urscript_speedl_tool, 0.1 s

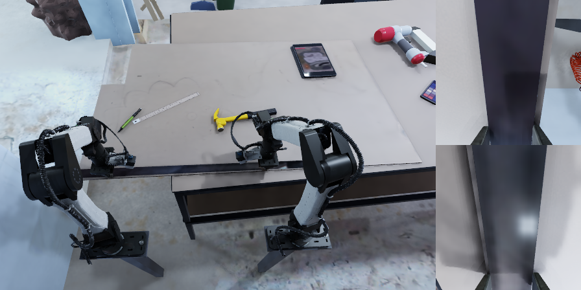R 185 870 471, 1 100 0, -5 0 100, 34. L -401 869 441, 0 100 0, 5 0 -100, 36. Camera 888, 1 84 54, 100 -1 0

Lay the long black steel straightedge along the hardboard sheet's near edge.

speedl(in_tool([0.000, 0.000, 0.000, 0.00, 0.00, 0.00]), a=5) # right
rq_move(178) # right
speedl(in_tool([0.000, 0.000, 0.000, 0.00, 0.00, 0.00]), a=5) # left
rq_move(175) # left
